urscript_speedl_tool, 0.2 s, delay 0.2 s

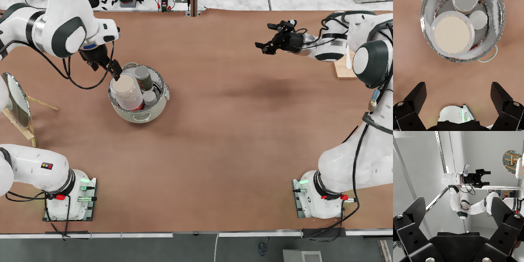R 255 806 743, -94 -34 -7, -33 93 -15, 88. L -319 796 556, 0 100 -1, 89 0 -46, 87. Camera 1148, 0 92 39, 100 0 0

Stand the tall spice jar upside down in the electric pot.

halt
